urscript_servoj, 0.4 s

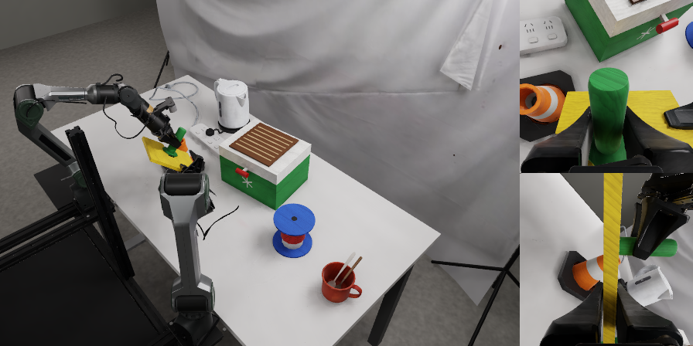R joints 32 104 -38 -28 -52 -40, 233 90 165, 32 93 -19, 62 -5 78, 10. L joints -13 70 -49 -19 45 12, 272 180 201, 43 -34 -84, -33 -92 21, 28. Camera -230 -798 1037, 49 55 -68, 75 -67 0
servoj([0.5604, 1.8190, -0.6639, -0.4804, -0.9146, -0.6978]) # right
rq_move(229) # right
servoj([-0.2265, 1.2193, -0.8482, -0.3238, 0.7839, 0.2062]) # left
rq_move(184) # left

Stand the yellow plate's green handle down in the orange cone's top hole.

servoj([0.5624, 1.8229, -0.6770, -0.4692, -0.9007, -0.7017]) # right
rq_move(255) # right
servoj([-0.2488, 1.2025, -0.8430, -0.3214, 0.7762, 0.1581]) # left
rq_move(214) # left
